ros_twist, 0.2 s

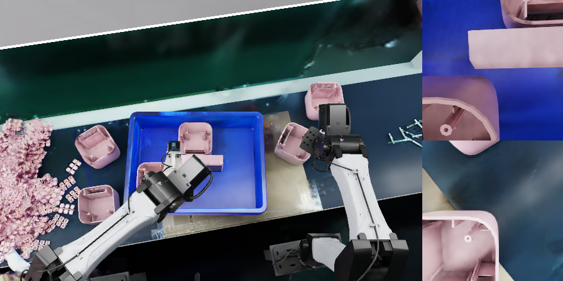R 287 -377 119, 31 -15 -94, -61 -79 -7, 25. L 245 33 126, 34 2 -94, -19 -98 -8, 4. Camera 45 -34 1051, 31 -5 -95, -17 -99 0

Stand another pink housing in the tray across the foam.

right_twist: {linear: {x: -0.011, y: 0.002, z: -0.079}, angular: {x: 0.00, y: 0.00, z: 0.00}}
right_gripper: {position: 0.026}
left_twist: {linear: {x: -0.010, y: 0.014, z: -0.115}, angular: {x: 0.07, y: 0.08, z: 0.01}}
left_gripper: {position: 0.000}
